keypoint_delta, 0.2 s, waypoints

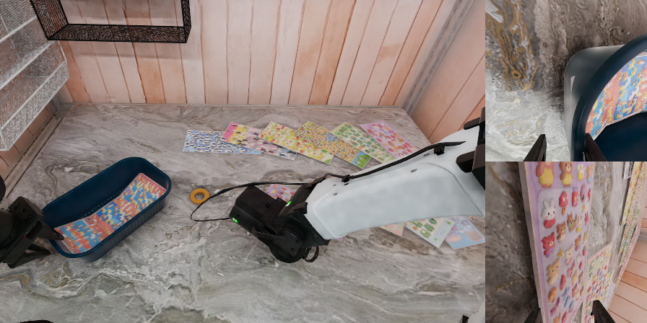R 151 498 343, 38 63 68, 29 -78 55, 39. L -332 477 261, 26 92 30, 56 -40 73, 30. Camera 534, 2 70 71, 100 -4 0

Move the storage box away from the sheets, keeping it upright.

R500501500496508492499503500 L499496501500496509495500503
